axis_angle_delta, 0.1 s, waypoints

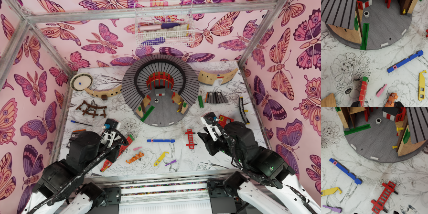R 204 -165 255, 61 42 -67, 54 -84 -3, 30. L 203 163 257, 61 -42 -67, -55 -84 3, 30. Camera 25 7 869, 44 -2 -90, -6 -100 -1

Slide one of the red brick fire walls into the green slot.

right position: 0.4 2.5 0.3; rotation: 0.29 -0.71 0.64 6.8; gripper: 3.0
left position: 0.3 -2.6 0.2; rotation: -0.28 -0.58 -0.76 7.9
